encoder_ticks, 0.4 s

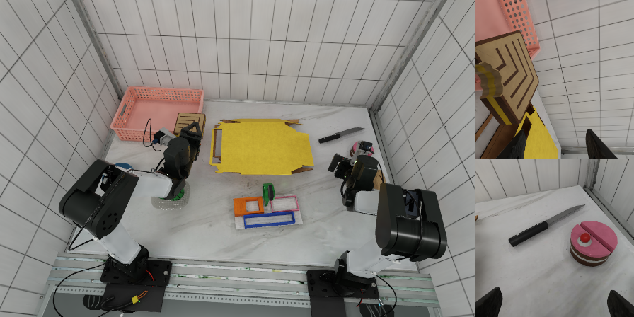R joints -9 90 26 40 3 6, 393 -375 85, 88 -20 -43, -24 -97 -6, 92. L joints -24 94 34 52 -19 -81, 429 173 167, 99 -8 -14, 12 -22 97, 60. Camera -145 0 856, 56 3 -83, 5 -100 1
1940,3074,2338,2501,2083,2111,92,1776,3114,2437,2636,1835,1126,60

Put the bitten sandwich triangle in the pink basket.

1940,3074,2338,2501,2083,2111,92,1784,3271,2358,2887,1843,995,60
